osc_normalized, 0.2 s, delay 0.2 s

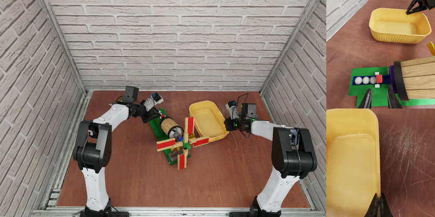R 462 -274 62, 61 26 -75, 27 -96 -11, 5. L 458 96 142, 32 -73 -60, -92 -40 0, 21. Camera -131 70 901, 63 0 -77, 0 -100 0

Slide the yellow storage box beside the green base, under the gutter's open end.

[-0.034, 0.019, 0.004, 0.000, 0.000, 0.021, 1.00, 0.000, 0.000, 0.000, 0.000, 0.000, 0.000, 0.58]
